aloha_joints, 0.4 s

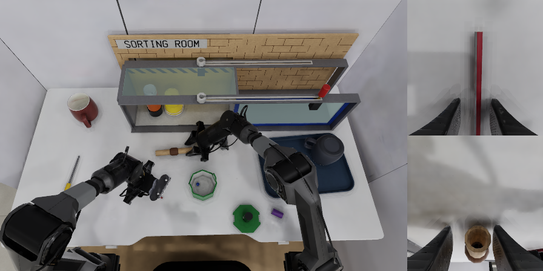R joints 30 132 -96 49 53 83, 375 45 16, -8 65 -76, -99 -12 0, 35. L joints -26 92 -45 2 44 89, 234 191 17, 2 -1 -100, -89 45 -2, 26. Camera 2 2 868, 45 -1 -89, 0 -100 1
[-0.458, 1.611, -0.787, 0.029, 0.775, 1.556, 0.27, 0.523, 2.312, -1.684, 0.851, 0.923, 1.451, 0.35]

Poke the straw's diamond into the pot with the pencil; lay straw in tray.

[-0.457, 1.624, -0.771, 0.026, 0.764, 1.557, 0.26, 0.603, 2.332, -1.833, 0.518, 0.985, 1.766, 0.36]
